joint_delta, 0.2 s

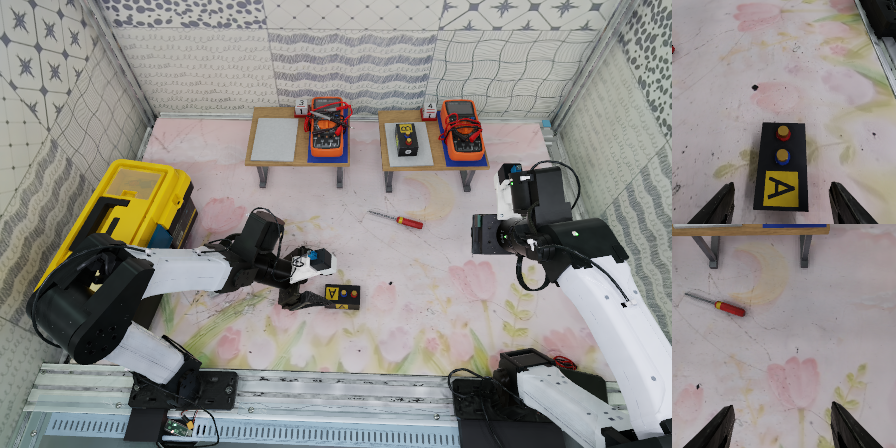R joints 12 55 54 -54 5 7, 257 -268 208, 57 3 -82, 4 -100 -1, 66. L joints -33 86 30 4 42 43, 199 43 70, 1 -82 -58, -100 -1 0, 64. Camera -143 -3 863, 53 3 -85, 3 -100 -2

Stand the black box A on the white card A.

R498493504497516511501 L500500500500500500502
